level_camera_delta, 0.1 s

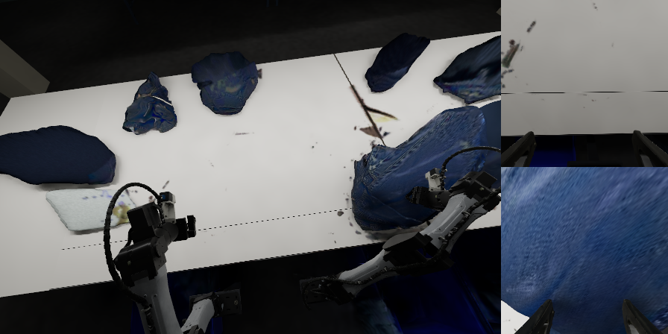R 613 786 232, 5 96 29, 95 4 -32, 64. L -275 657 127, -5 89 46, 99 -1 13, 93. Camera 967, -5 89 45, 100 6 0

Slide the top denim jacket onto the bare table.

R492495511508496501501
